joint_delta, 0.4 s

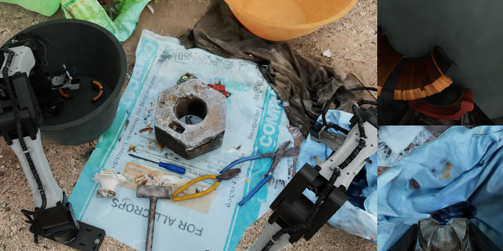R joints -27 118 107 -74 -1 -91, 371 -418 121, 9 -3 -100, 90 -43 10, 64. L joints 34 126 99 -65 1 77, 343 456 27, -3 -3 -100, -69 -72 4, 65. Camera -134 -162 1051, 46 15 -87, 32 -95 0

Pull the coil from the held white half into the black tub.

R447592481580528394460 L503508500458505498495
